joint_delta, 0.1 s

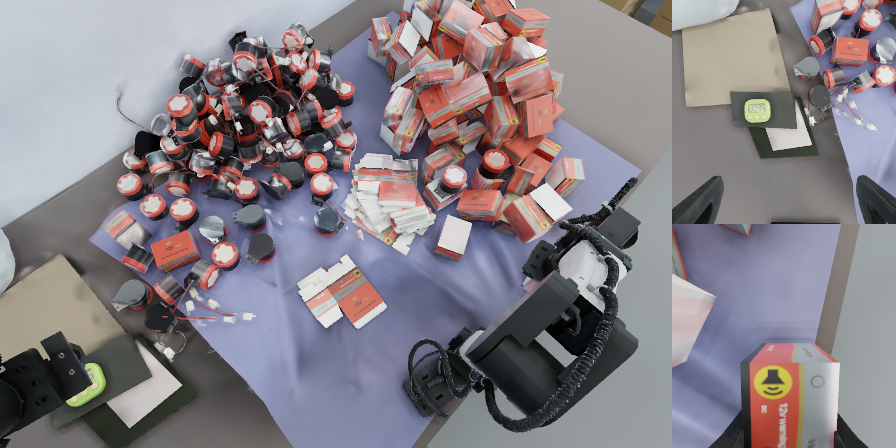R joints -80 75 39 -37 -1 -11, 47 -485 47, 7 -30 -95, -93 -36 4, 41. L joints 13 77 97 -83 5 12, 278 279 299, 46 1 -89, 0 -100 -2, 94. Camera 54 0 800, 37 -23 -90, -53 -85 0

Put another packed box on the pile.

R499502475542470498494 L500500500500500500501
